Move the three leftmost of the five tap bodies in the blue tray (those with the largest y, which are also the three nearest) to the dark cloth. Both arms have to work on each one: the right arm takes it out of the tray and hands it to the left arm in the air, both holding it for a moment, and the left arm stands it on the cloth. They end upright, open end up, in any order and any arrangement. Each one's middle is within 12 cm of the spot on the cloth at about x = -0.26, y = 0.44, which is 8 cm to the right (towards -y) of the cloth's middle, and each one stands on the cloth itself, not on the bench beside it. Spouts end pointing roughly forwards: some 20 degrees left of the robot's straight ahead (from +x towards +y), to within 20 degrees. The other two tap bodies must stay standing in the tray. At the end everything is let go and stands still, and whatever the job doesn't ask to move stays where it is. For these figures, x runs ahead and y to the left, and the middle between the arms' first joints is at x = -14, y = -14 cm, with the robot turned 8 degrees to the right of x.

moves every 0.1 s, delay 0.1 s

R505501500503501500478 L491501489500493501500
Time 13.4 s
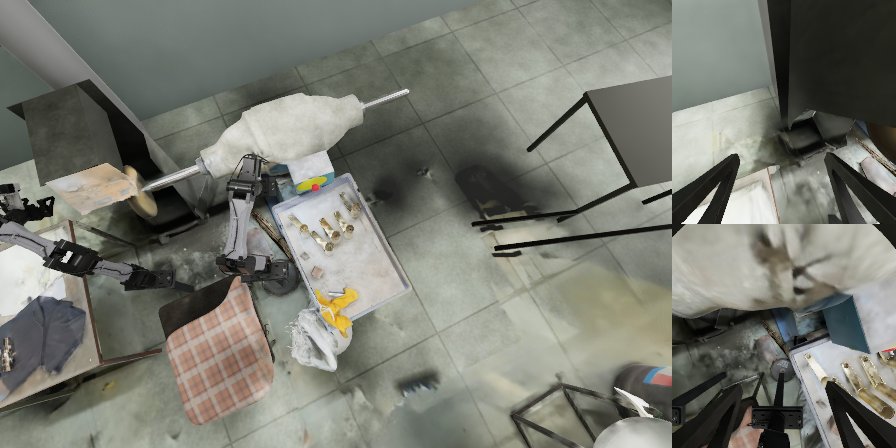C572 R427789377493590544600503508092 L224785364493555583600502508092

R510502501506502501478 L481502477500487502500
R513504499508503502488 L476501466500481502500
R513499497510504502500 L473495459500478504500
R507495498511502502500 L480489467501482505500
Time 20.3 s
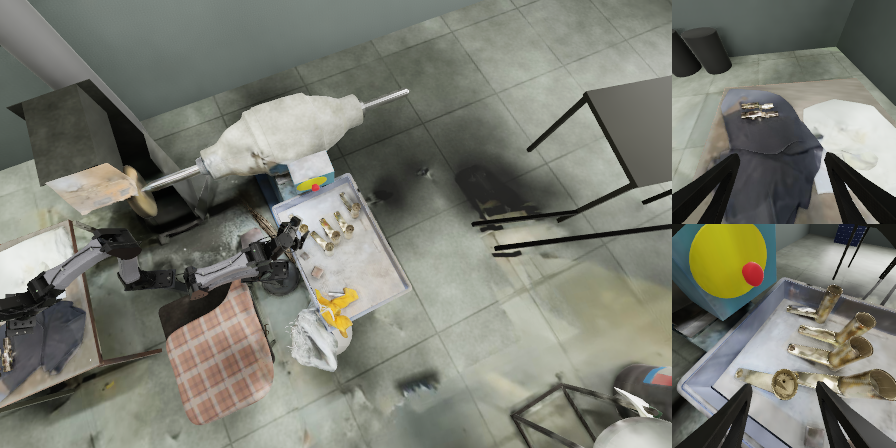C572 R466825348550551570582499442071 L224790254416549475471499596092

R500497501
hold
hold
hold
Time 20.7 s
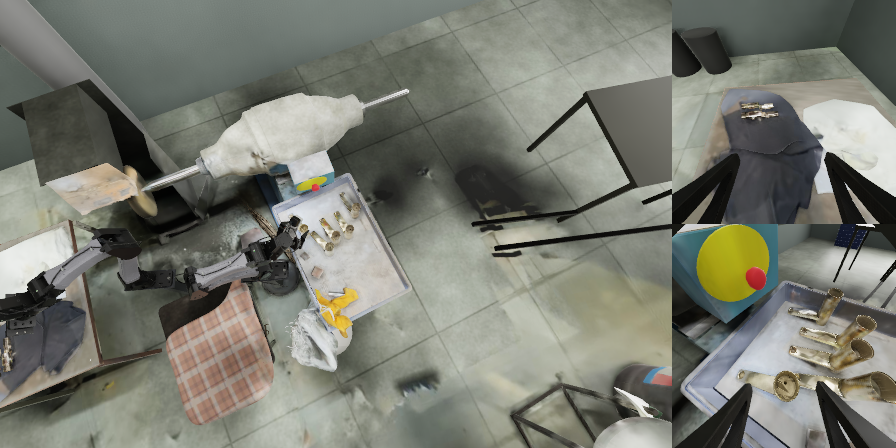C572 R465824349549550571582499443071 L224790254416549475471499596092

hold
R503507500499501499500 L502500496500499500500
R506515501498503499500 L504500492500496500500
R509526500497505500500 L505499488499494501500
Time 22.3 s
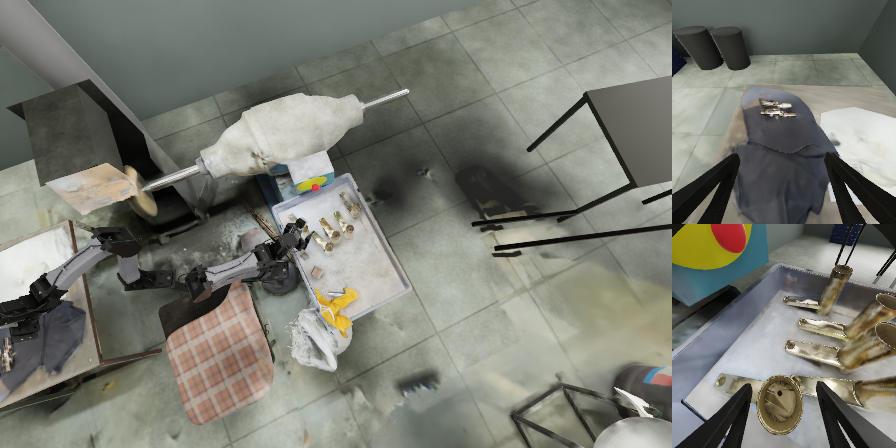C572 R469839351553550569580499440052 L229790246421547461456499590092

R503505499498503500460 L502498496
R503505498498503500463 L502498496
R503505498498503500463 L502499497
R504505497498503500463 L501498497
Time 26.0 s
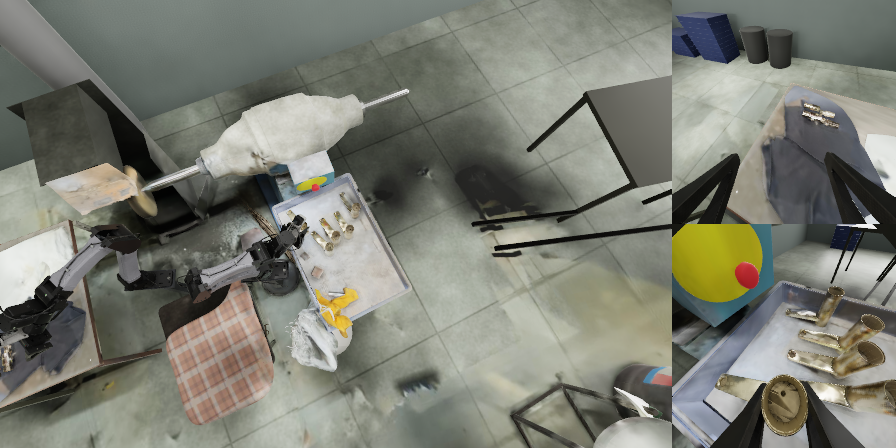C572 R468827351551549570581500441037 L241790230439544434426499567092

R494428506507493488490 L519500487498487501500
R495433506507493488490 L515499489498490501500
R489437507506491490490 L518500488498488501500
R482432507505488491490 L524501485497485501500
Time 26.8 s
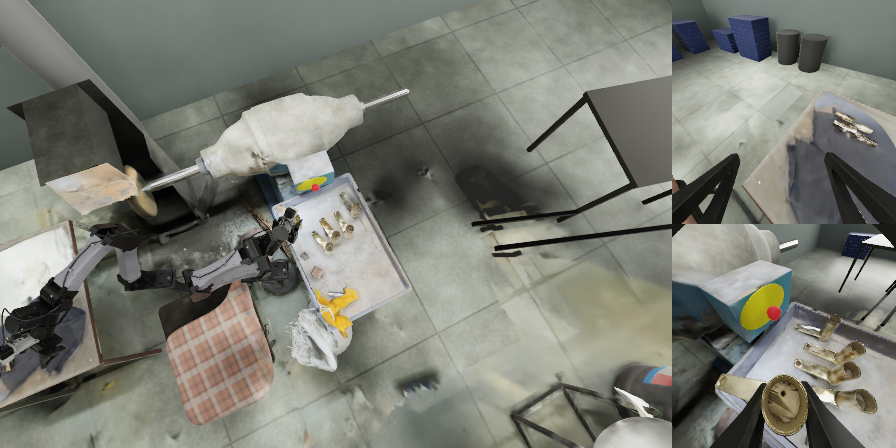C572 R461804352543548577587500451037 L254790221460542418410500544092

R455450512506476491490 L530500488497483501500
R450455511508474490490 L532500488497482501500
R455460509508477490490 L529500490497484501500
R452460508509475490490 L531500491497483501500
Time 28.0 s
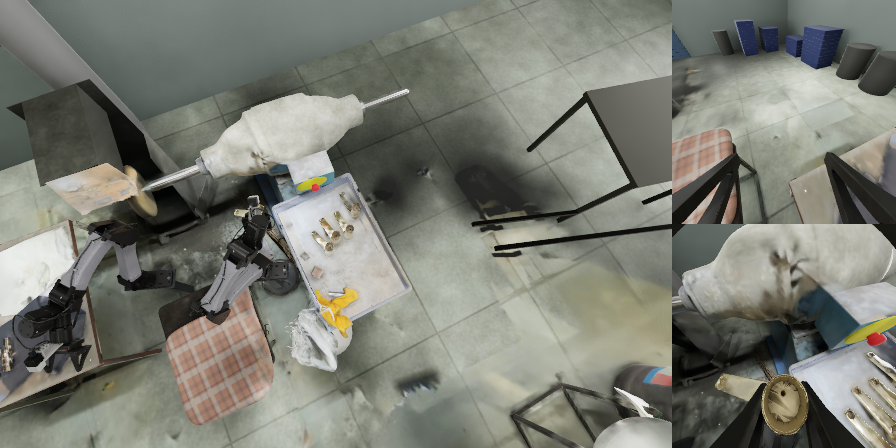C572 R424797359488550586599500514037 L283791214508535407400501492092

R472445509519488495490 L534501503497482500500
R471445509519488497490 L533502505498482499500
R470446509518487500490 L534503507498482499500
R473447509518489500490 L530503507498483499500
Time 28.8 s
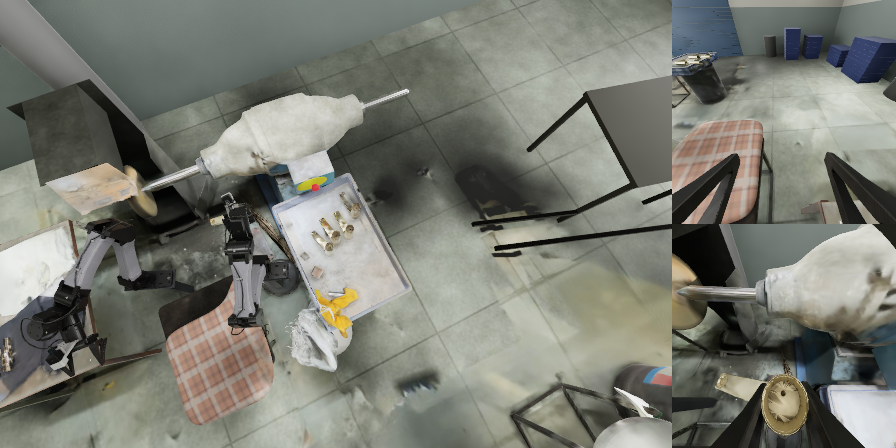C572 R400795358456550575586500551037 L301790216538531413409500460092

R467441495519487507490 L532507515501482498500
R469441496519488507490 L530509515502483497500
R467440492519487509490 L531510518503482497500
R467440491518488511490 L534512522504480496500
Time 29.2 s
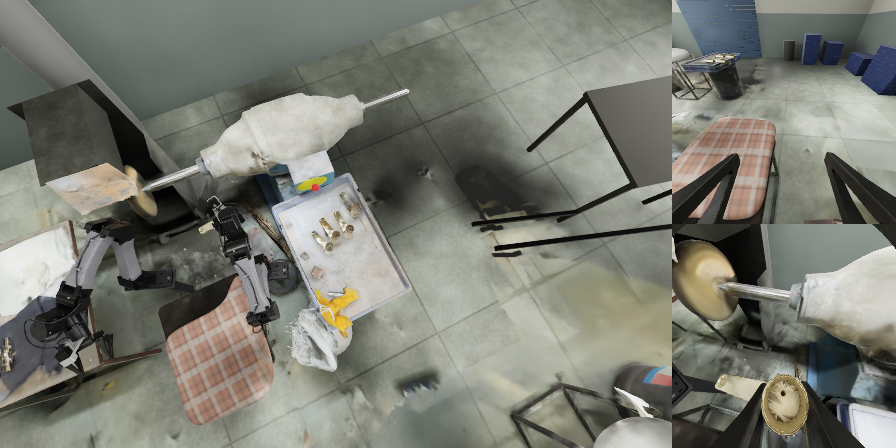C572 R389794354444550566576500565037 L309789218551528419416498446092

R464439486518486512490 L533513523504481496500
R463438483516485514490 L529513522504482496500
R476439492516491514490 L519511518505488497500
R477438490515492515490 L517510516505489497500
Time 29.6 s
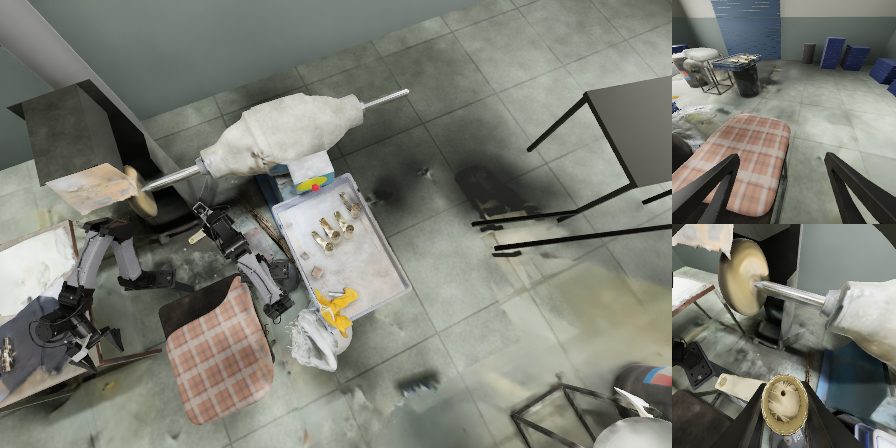C572 R379793347433550554563500578037 L316789222563527427424498435092

R474438486515490516490 L517510516505489497500
R476438487515491516490 L515510515505490497500
R474438484513490518490 L514510515505491497500
R473437482512491519490 L513510514505491497500
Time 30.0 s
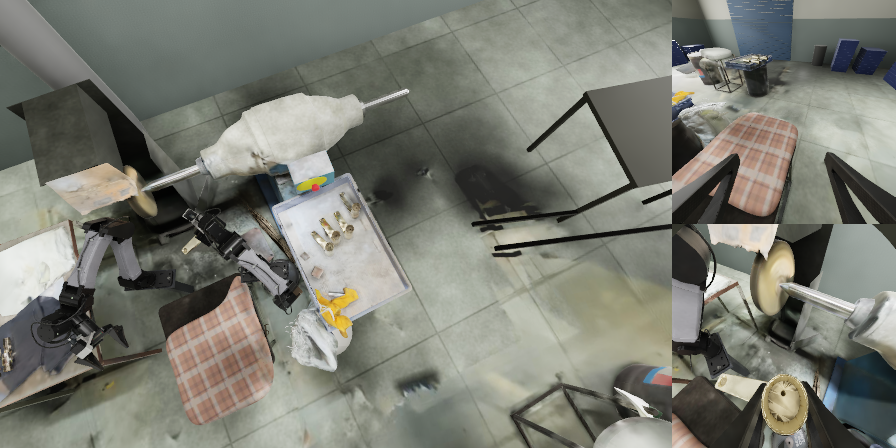C572 R372792340426551544551501586037 L320790224569526432430498428092

R468436477511489520490 L514509515505490497500
R466435473509489521490 L514510516505490497500
R468434475508492522490 L514510516506490497500
R469433476506494523490 L514510516506490497500
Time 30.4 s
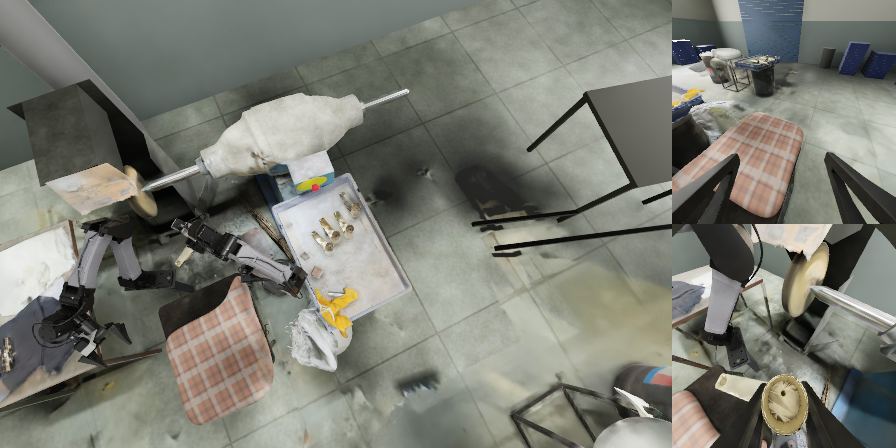C572 R362792329419551529534500594037 L323789226574525437436497423092

R477433487506498523490 L511509514506492497500
R478433487504500523490 L511509513506492497500
R477433482503501524490 L511508514506492497500
R473432472501498524490 L512508515506491497500
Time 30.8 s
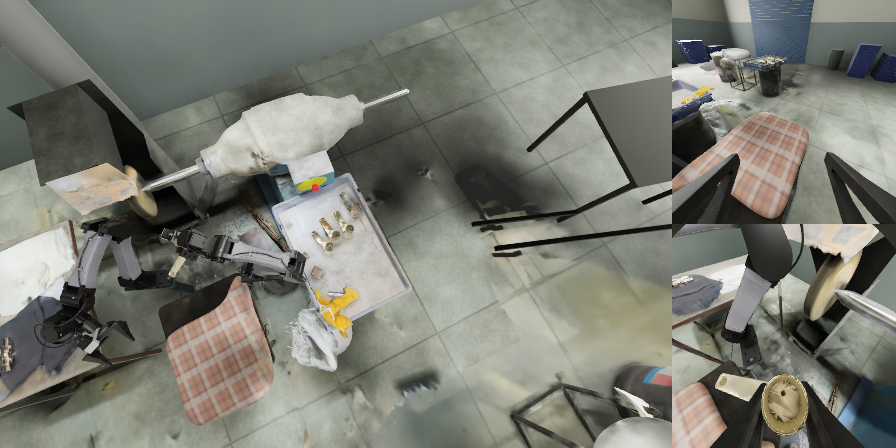C572 R355792320417552522526499597037 L326790229578524442441497420092

R477434481500500524490 L510508513506493497500
R480435484498504523490 L510508514506492497500
R480435481497505523490 L510507514506492497500
R478435471496503523490 L511507516506491497500
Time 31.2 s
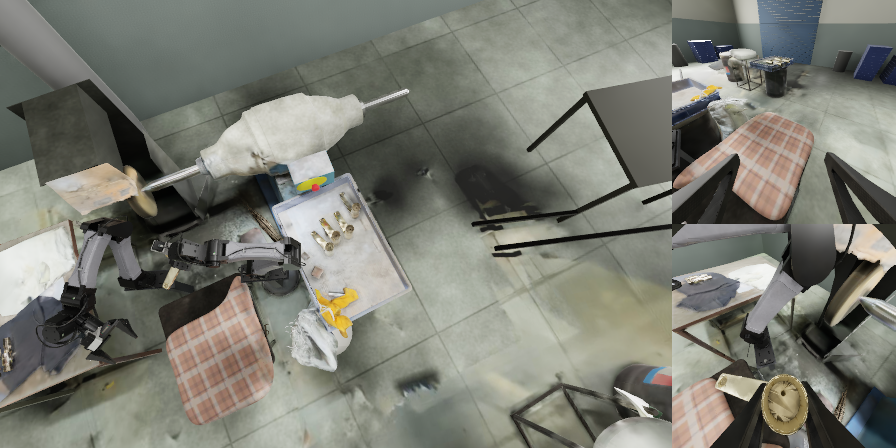C572 R350791310416552516518499598037 L328790231581524446445497416092

R481436479495504523490 L510507514506492497500
R484439481494507522490 L510506514506492497500
R487441478494509520490 L510506514506491497500
R487444469494508519490 L511506515506491497500
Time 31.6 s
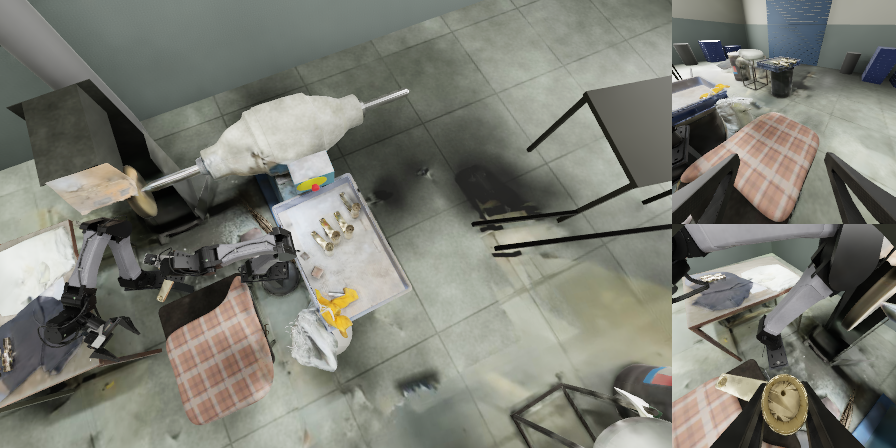C572 R346790298415551513514499599037 L330790233584523451450496413092

R489446479493508518490 L509505513506492497500
R494452483494510516490 L509504515506492497500
R497454482495511515490 L510504516506490497500
R499456481495511514490 L510503516506490497500
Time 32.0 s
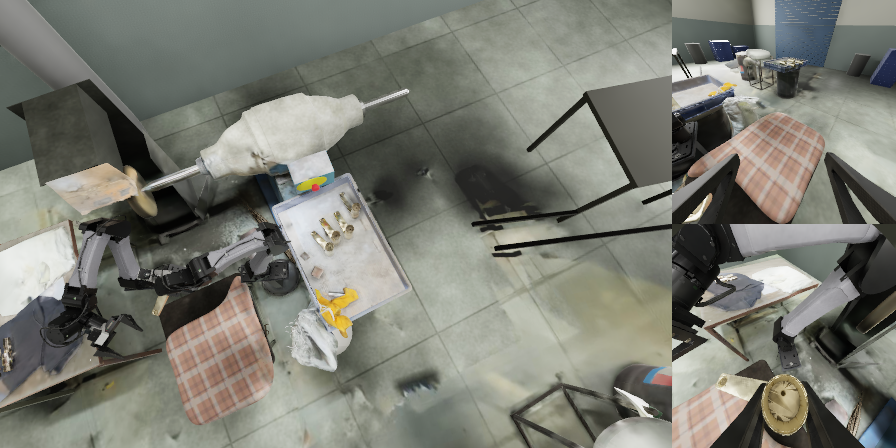C572 R344789286415551512513499599037 L332791235587523456455496411092

R500457476494510513490 L510502516506490496500
R502458477495512513490 L510499517505490496500
R503456477495512513490 L510498517505490496500
R504456475495511513490 L509498517505491497500
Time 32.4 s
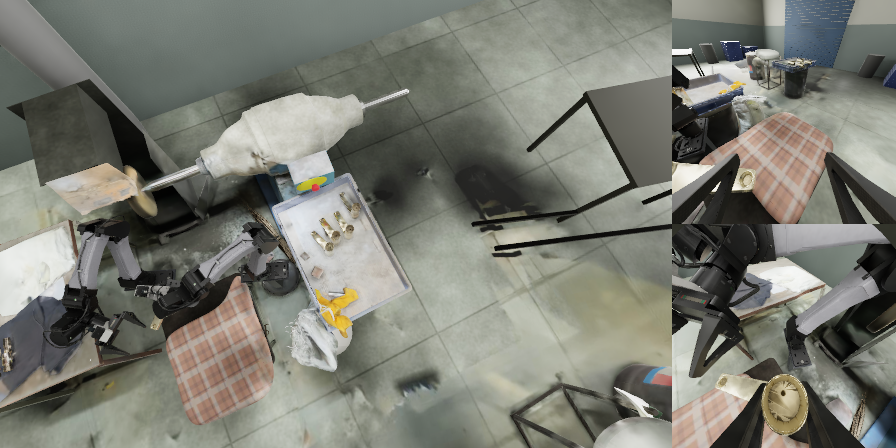C572 R345789272415551510511498599037 L335792238590523463462496407092

R504457476495512513490 L508498516505491497500
R505458478496512513490 L508498516505491497500
R502458477496511513490 L506498513505493496500
R500458477497511513490 L505498511506495496500
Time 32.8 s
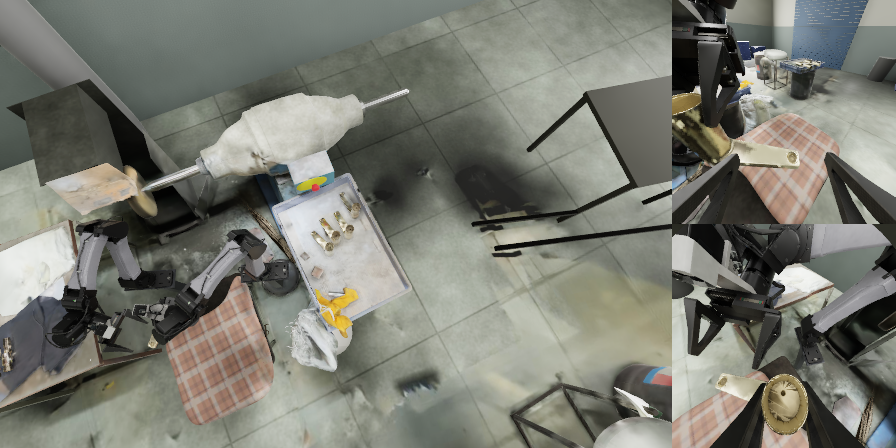C572 R347787258415551510512499599037 L336792241592523468468495405092

R498458486497511513490 L503497509506496496500
R489457491498511513490 L503498508506497497500
R481456496500510512490 L503498508506497497500
R473454496498509511490 L503498507506497497500
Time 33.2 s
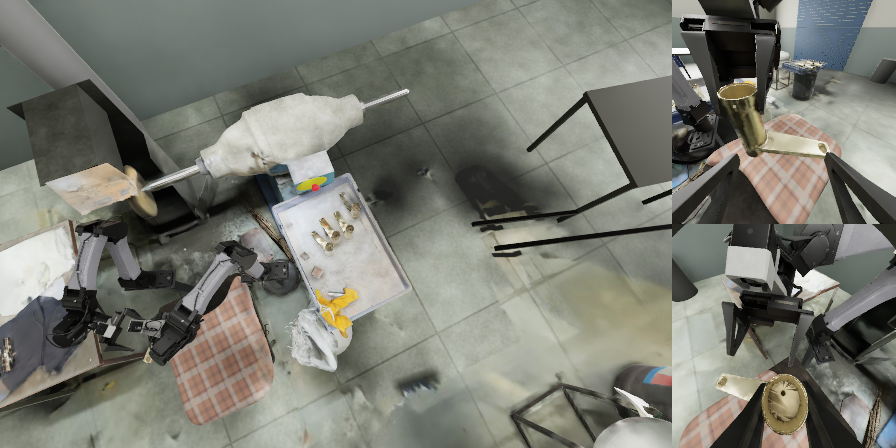C572 R346784248414550512514500599037 L336792241592522468469495405092

R470455495495507511490 L502498507506497497500
R468457500494506510490 L502498507506497497500
R467458500493503510490 L502498507507498497500
R466457502493502511490 L502497507507498496500
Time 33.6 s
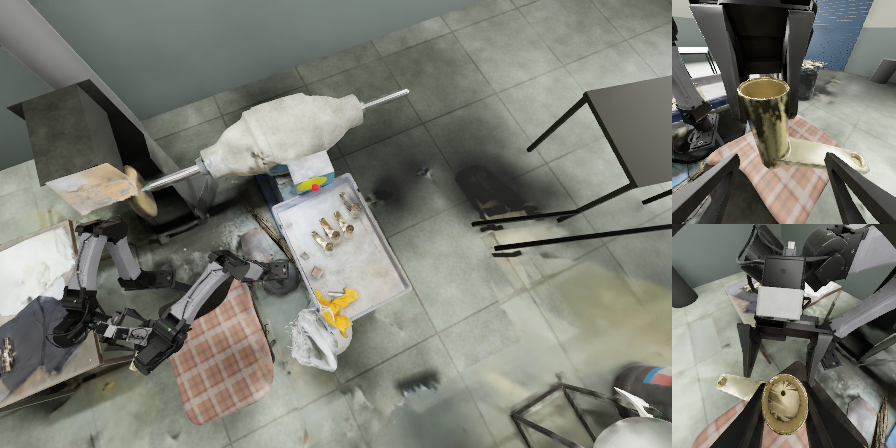C572 R337781244415550512516503599037 L336792241592523469469495405092

R466456504494502511490 L502497507507498496500
R476462505496503510490 L502497507506498497460
R486467504498503510490 L502497507506498497460
R495473504499502508490 L502497507506498497460
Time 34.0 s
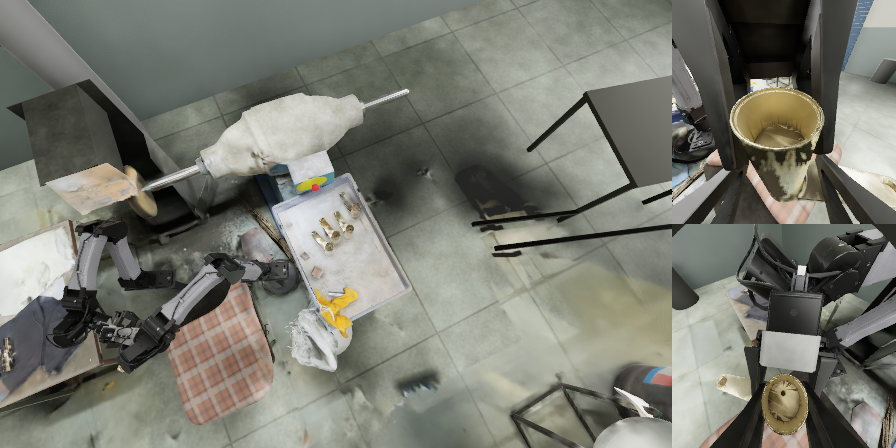C572 R330780244415551512516503599037 L336792241592523469469495405053

R498477505500503507490 L502497507507498496460
R499480506501503507490 L502497507507498496460
R500484506502503506490 L502497506506498497463
R501488505503502504490 L502498506506498497463
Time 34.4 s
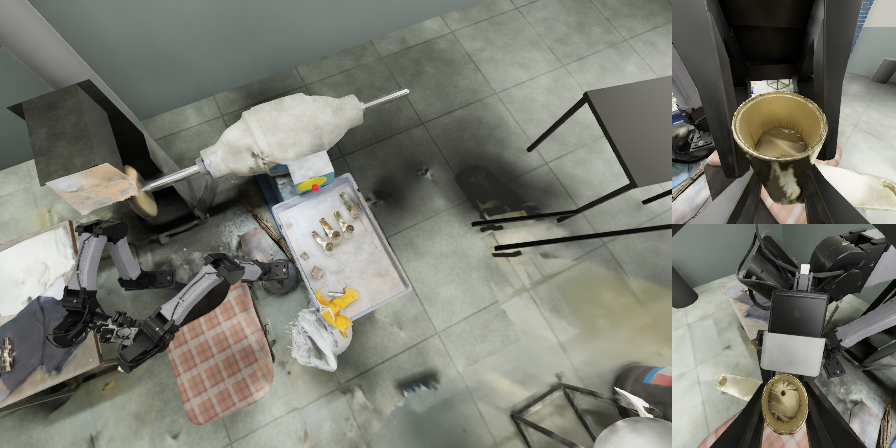C572 R330781244415551512515503599037 L337792241592523469469495405039

R501490505503501503490 L502498506506499497463
R502493504503500502490 L501498505506499498490
R503496503504500500490 L501499505506499498490
R504498502504499499490 L501499504506499498490
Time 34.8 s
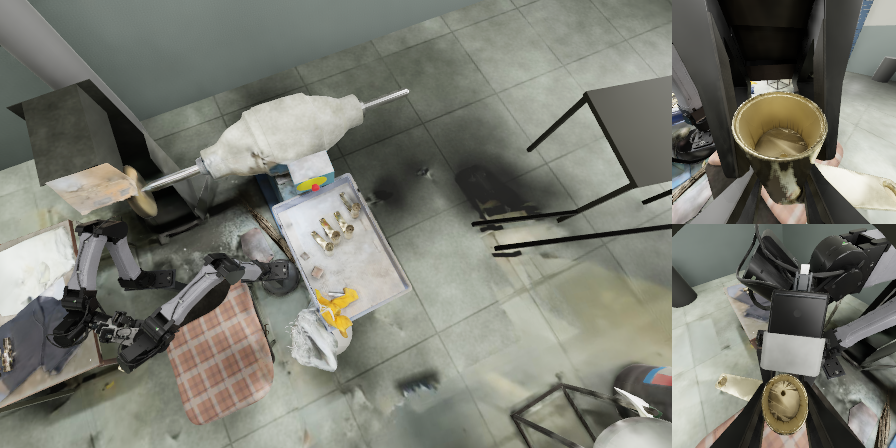C572 R330781244415551512515501599037 L337793242592523469469497405039

R504499502504498499490 L501498503505500498490
R504499502504498499490 L501498503505500498490
R504499501504499499490 L501498503505500498490
R504499501503499499490 L501498503505500498490
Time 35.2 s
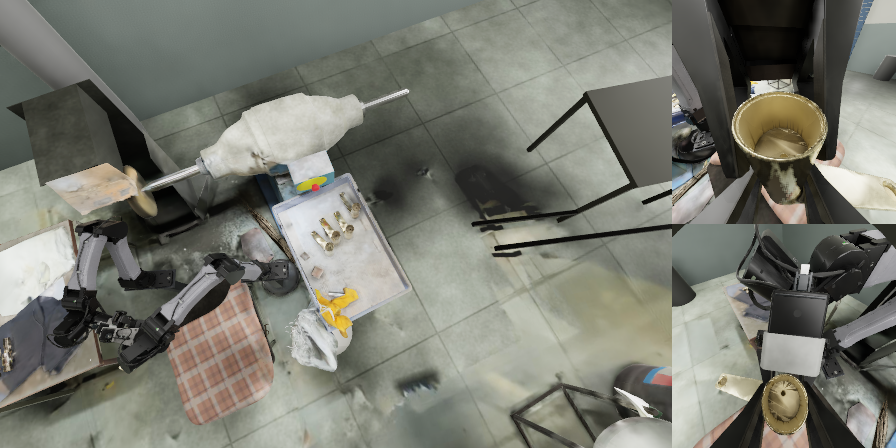C572 R330781244415551512515501599037 L337793242592523470469497405039

R504498501503499499490 L500498503505500498490
R504498501503499499490 L500498502505500498490
R504498501503499499490 L501498502504500498490
R504498501503499499490 L501498502504500498490
R504498501503499499490 L500498502505500498490
R504499501503499499490 L500498502504500498490
R504498501503499499490 L500498502504500498490
R504498501503499499490 L500498502504500498490
R504498501503499499490 L500498502504500498490
R503498501503499499490 L500498502504500499490
R507503501505498496533 L501494502502499498490
R510508500507497493533 L501489502499498498490
R513512499509496490529 L501485502495497497490
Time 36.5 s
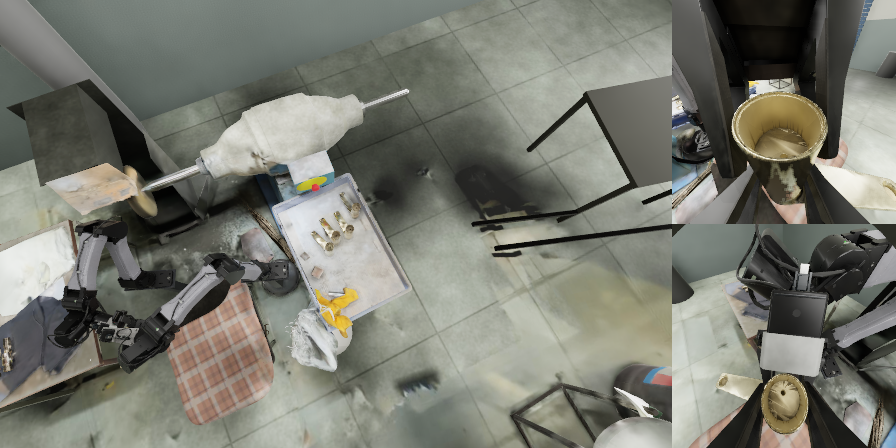C572 R331782244416553512513498599068 L337794243592524471469503405039

R513516501511497488500 L502478501490496497490
R519506508509501494500 L503473502486495497490
R527494514506504500500 L503469502484494496490
R535488523504505504500 L498473494484499497490
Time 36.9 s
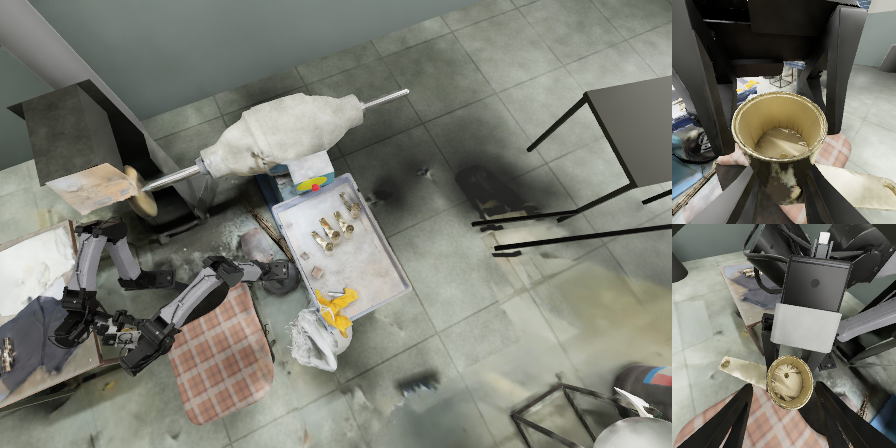C572 R336785242420559512509491599069 L337793243592524471469503405039

R539484533503506507500 L493477485484503499490
R531484537503507507500 L494479485485504499490
R518484544500506507500 L489483479485508500490
R505489548498506506500 L484487474486511501490
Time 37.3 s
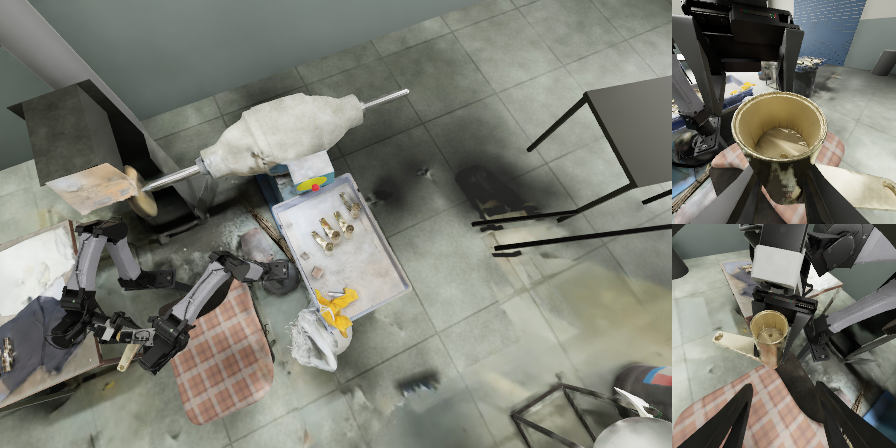C572 R346782247418556513509491599069 L335791239591523466465501406039

R499497554498503504500 L480489470487514502490
R493496554496501503500 L478490469488516502490
R493495541496499502500 L482489474488513502490
R493495536497497502500 L482487475487512502490
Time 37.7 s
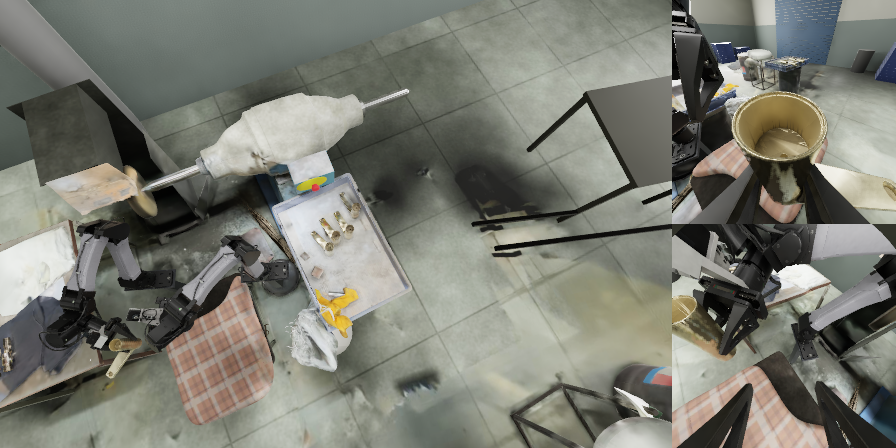C572 R347784264419556514513494599069 L330792232585524453451500413039

R491498535499497503500 L481485476487512502490
R491501541500498502500 L479483475486512502490
R493497543500498504500 L476484473486514502490
R494494542499497504500 L474483472486514503490
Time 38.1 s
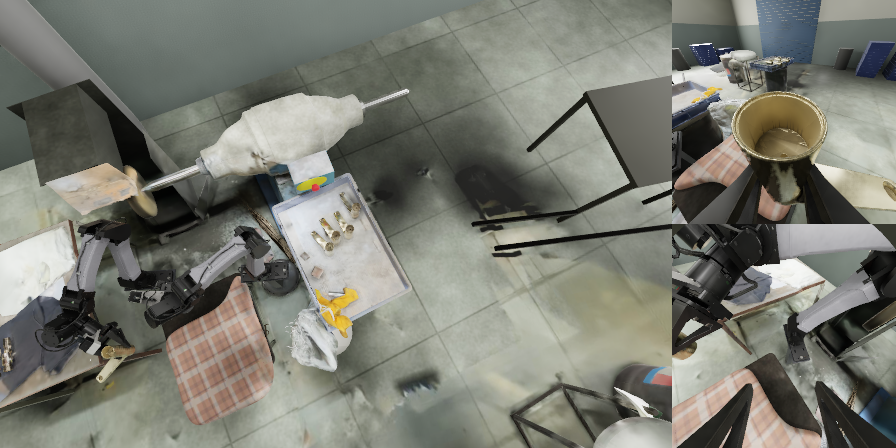C572 R345785276419557514513495599069 L325791227579523443441500419039

R496495538499496504500 L475484473487514503490
R498495538499496504500 L473483472487514504490
R501497537499496504500 L471481472486515504490
R502497531500496504500 L472481474486514504490
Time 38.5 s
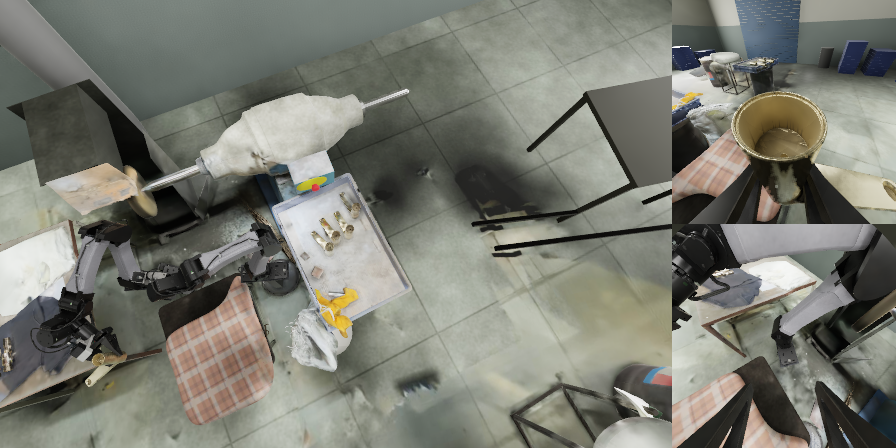C572 R344786291418556514514496599069 L318791221571524433431501428039

R505496531500497505500 L471478475485515505490
R507496532499497505500 L470477476484515505490
R508497535499499505500 L470476477484514506490
R513496535499500505500 L469476477484515506490
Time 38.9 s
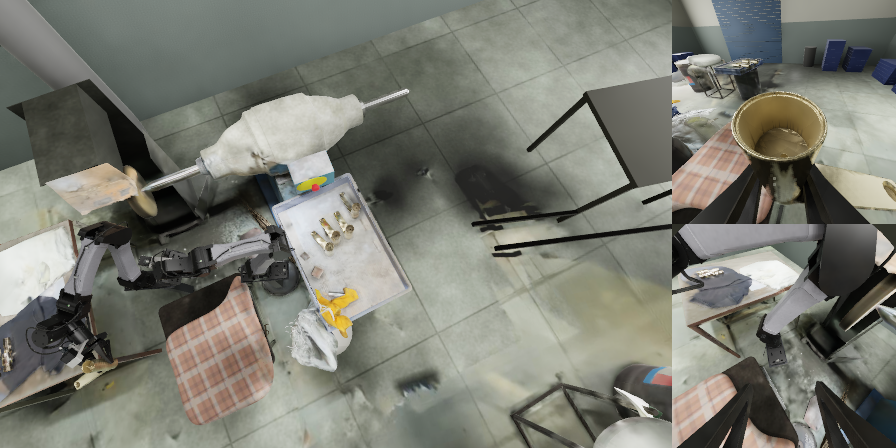C572 R347787304418555516517497599069 L311791216561523425422501437039

R515498532500500505500 L468475478484515506490
R518500534500500504500 L467472478484515506490
R512499522500499504500 L473472482484512507490
R515500520500500502500 L472471483484512507490
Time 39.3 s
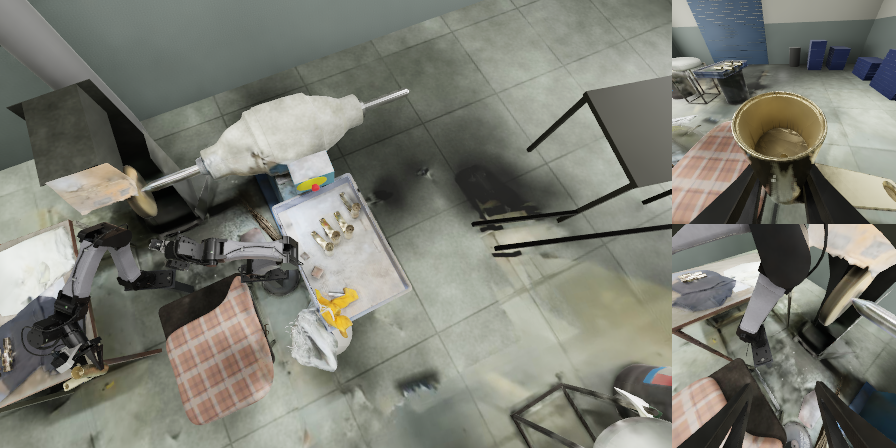C572 R353788317418554521524498597069 L304791212552524418415502447039

R518504519500501501500 L471467483483513508490
R525509528500505500500 L467464482482514508490
R522508520500503499500 L471463484481512509490
R523509518499504499500 L469460484481513509490
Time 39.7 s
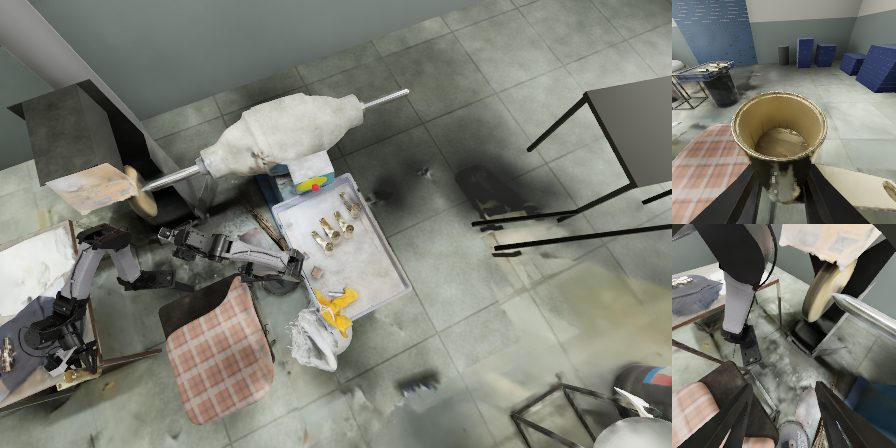C572 R359789326420553527531499595069 L298792209544525414410503456039

R525510520499506499500 L467457484480514510490
R530513526498509499500 L464455483480515510490
R532511526499511500500 L458453483480517511490
R531509525499512500500 L455449483479519511490
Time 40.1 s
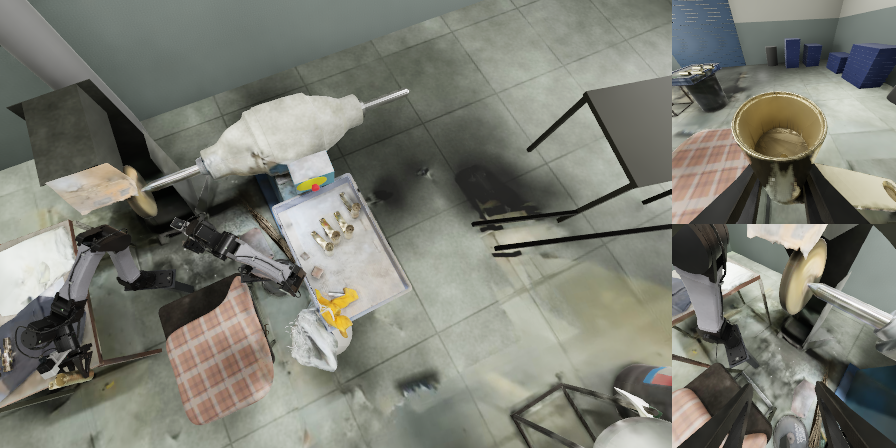C572 R368791335424554536543501590069 L291793207534525409406504465039

R524508518499509500500 L459446485479517512490
R524507518499510500500 L455443486478518512490
R525508519499511501500 L451441486478520512490
R531510522499515501500 L444442487478522513490
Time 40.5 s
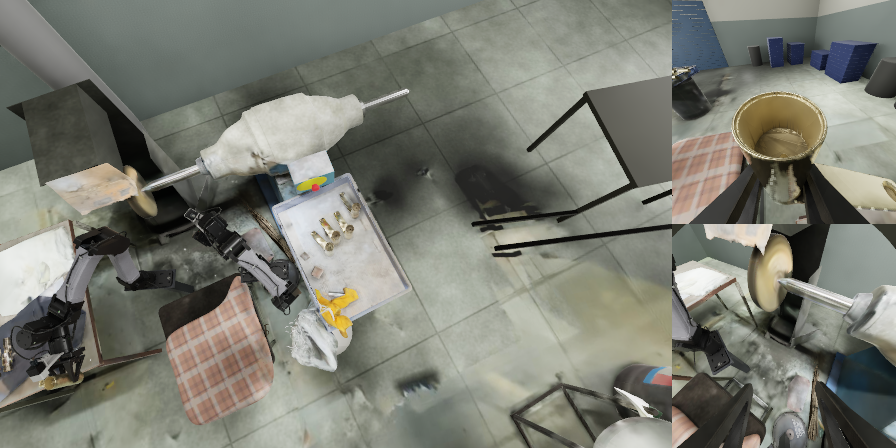C572 R376792342429554546556502583069 L283793205523526406403504478039

R522507512500510501500 L456443490479518513490
R522506511500509501500 L455442492479518514490
R513504505501504501500 L467441493479513514490
R523506511500510501500 L461440493479515514490
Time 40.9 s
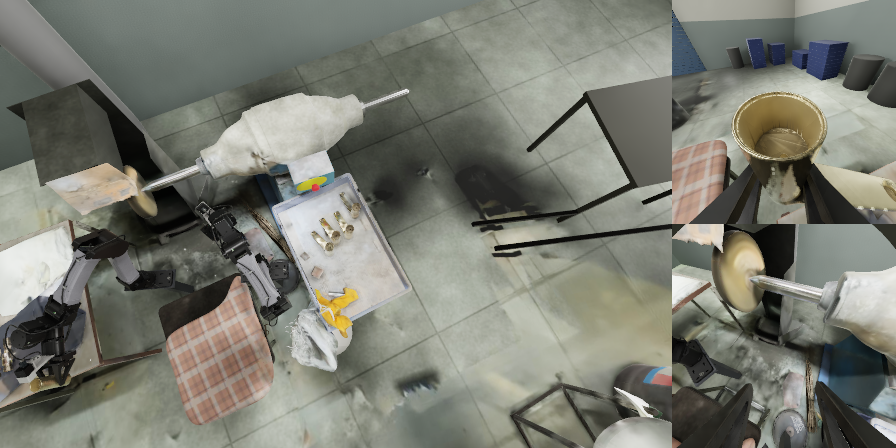C572 R384794349438554557569503573069 L272794203508526404400504492039

R528507512500513502500 L455439495479518515490
R523506508501510501500 L461439495479515515490
R515505504501506501500 L466438496479513516490
R517505503501506501500 L463437497479514516490
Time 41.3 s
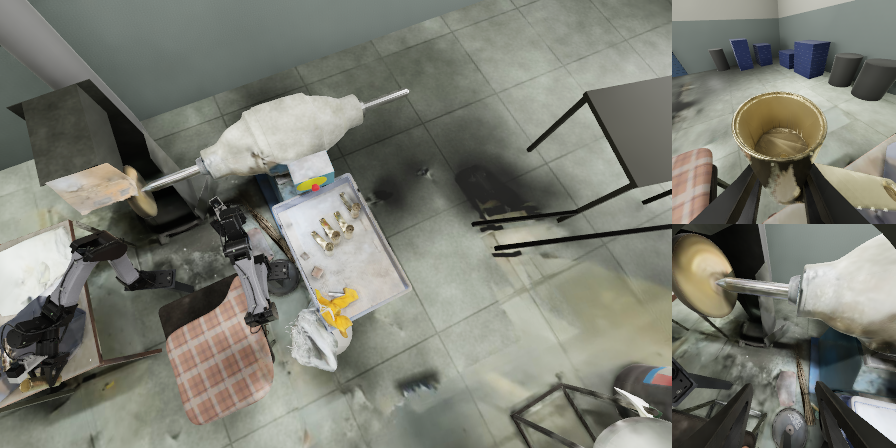C572 R393796354447553566579503561069 L264794203497526404400504504039

R529506508501512502500 L455437498479517516490
R525506506501511502500 L459437498479516516490
R513505500501504501500 L465437499480514516490
R514504499502505502500 L463436501480515516490
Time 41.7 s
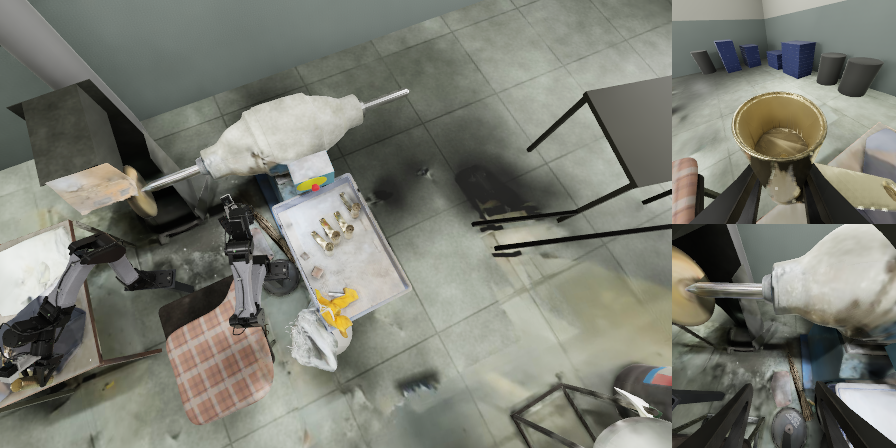C572 R401797357457553573587504549069 L256794203487527405401504515039

R513503499502505501500 L468435500480512517490
R524505502502510502500 L458435502480516517490
R513504499501504501500 L465436501480513517490
R511504499501504501500 L470435500480512518490
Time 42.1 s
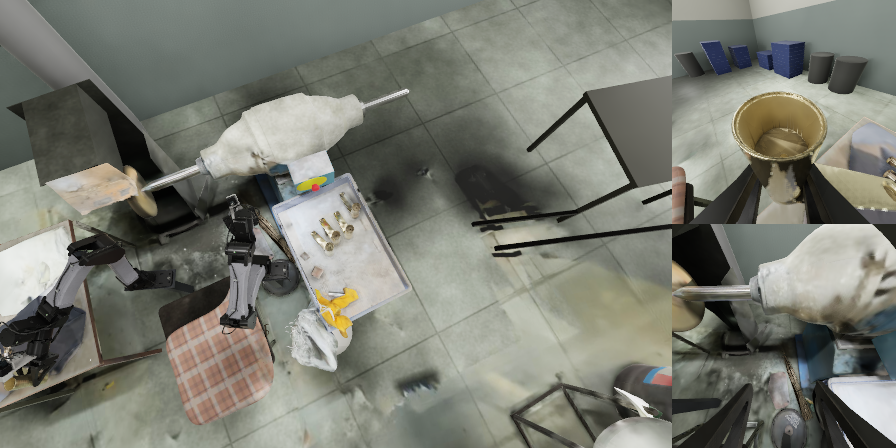C572 R410798359467551579593505536069 L250794204479527406403504523039

R514504497502505501500 L463434503480515518490
R512504497502504501500 L468434502480513518490
R524505498502510502500 L457434506480517518490
R511504497502504501500 L464434505481514518490
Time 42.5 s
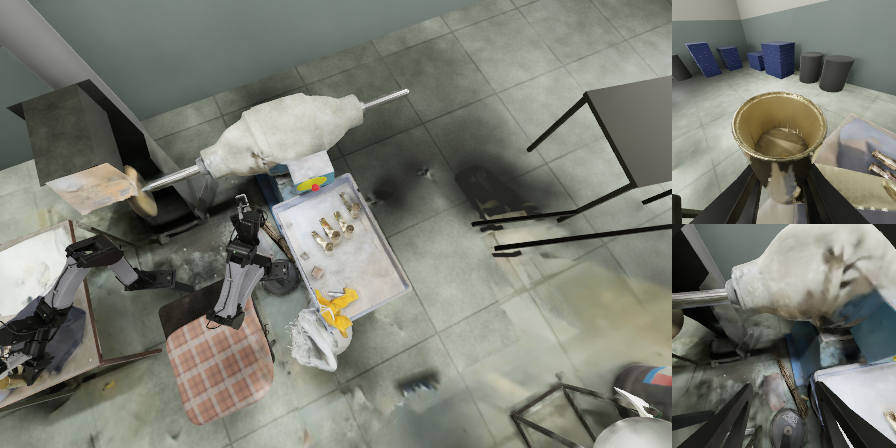C572 R415798359473551582596505528069 L245795205472527408405504530039

R505503496 L471433503481511518490
R509504495502503501500 L464432506481514519490
R509503495502503501500 L469432504481512519490
R506504496502502501500 L472432504481511519490
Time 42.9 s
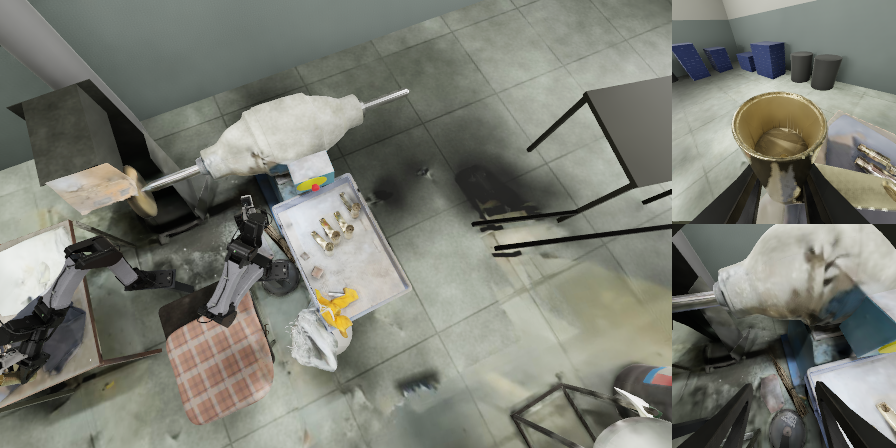C572 R422799359482550585598505518069 L240795207465527410408504538039

R509505495502504501500 L464433507481514519490
R507504495502503501500 L469432506481513519490
R506503496502502501500 L472432505482511519490
R511505496502503502500 L466433509482514519490
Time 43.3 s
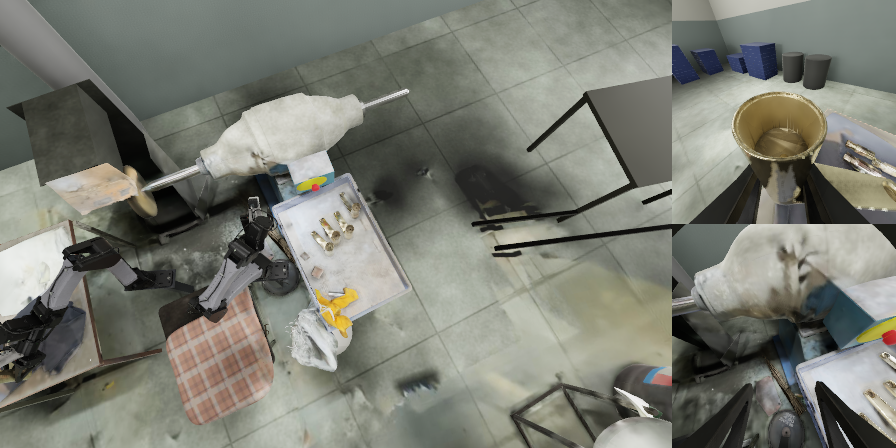C572 R426799358488549586599505511069 L235796208458527413410505544039

R507505496501502502500 L470432507482512520490
R505506497 L473432506482511520490
R509508497500502503500 L467433509483514520490
R508508498500502503500 L471432507482512520490
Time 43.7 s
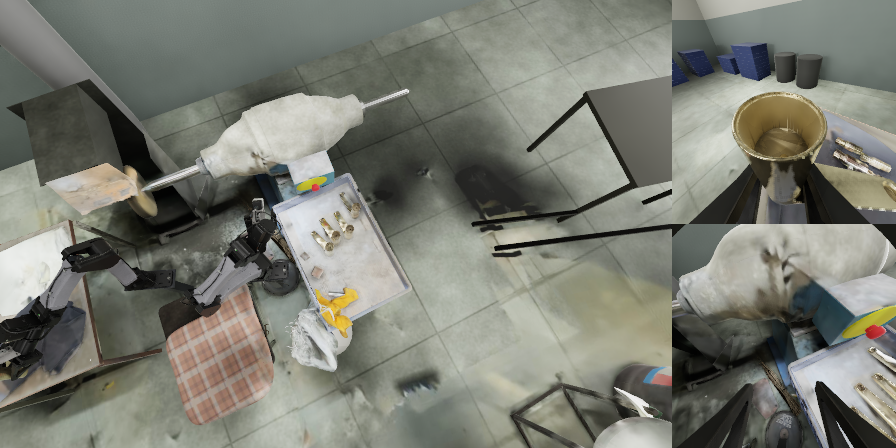C572 R430799357492547588600504507069 L232796210454527415413504549039

R506508498500502503500 L473432506482511520490
R499507499500498503500 L475432506482510520490
R497505500501498503500 L479431504483508520490
R512507497501503503500 L470432509483512520490
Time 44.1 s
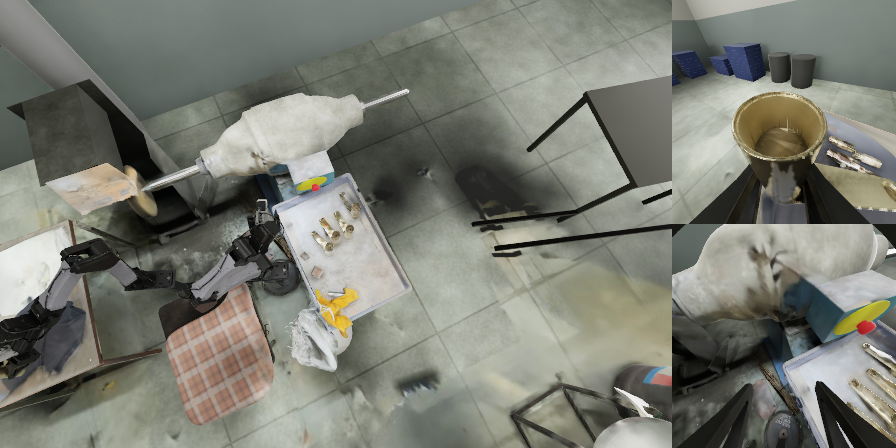C572 R433800357496548588600505502069 L228796211450527418415505553039

R511507497501503503500 L471432509483512520490
R508506497501502503500 L474433508483511520490
R510507497502502502500 L469433511483513520490
R507506497502502502500 L472432509483511521490
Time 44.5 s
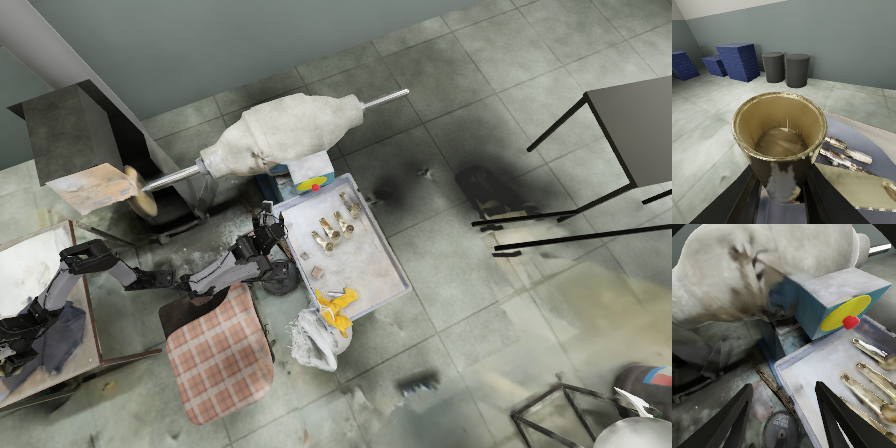C572 R438801356502547588600504495069 L225797213446527420418505557039

R505506498501501503500 L474432508483511521490
R505506498502501503500 L473432508484511521490
R503505499502500503500 L477431506483510521490
R501505499501500503500 L479431505483509521490
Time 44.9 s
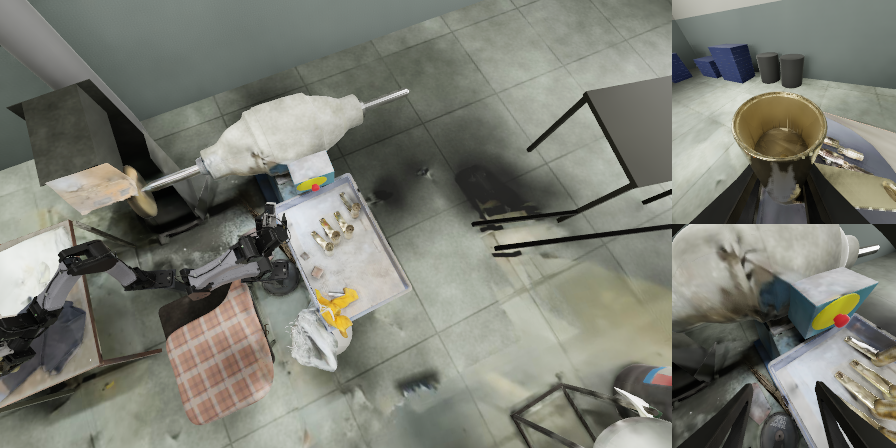C572 R442802355507547588599504490069 L222797214443527423420504560039

R511506496502502502500 L472434511484512521490
R525508492502506502500 L465438516484515520490
R535510489503510502500 L459442520485518520490
R534511488503508501500 L460450521486518519490
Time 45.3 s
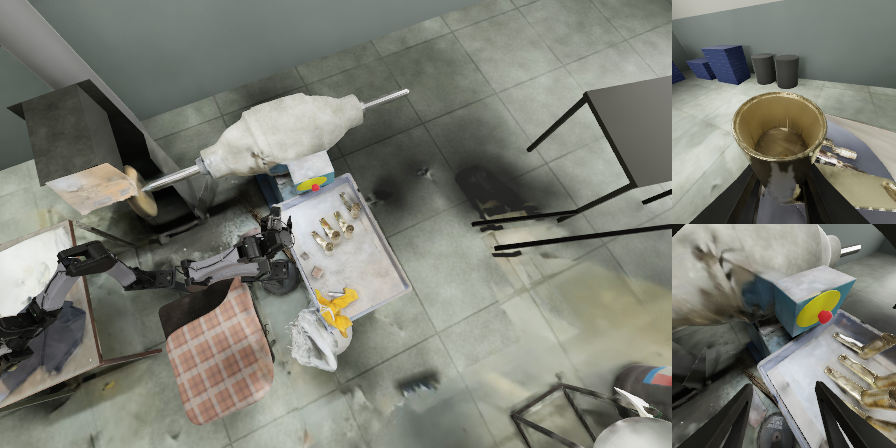C572 R449803353515547587598504481069 L219798216439527426424504565039

R533508487504506498500 L465457520486517519490
R536504487504505495500 L468462519487515519490
R536504486504504495500 L475469515487513519490
R536504485504504494500 L480478512488510518490
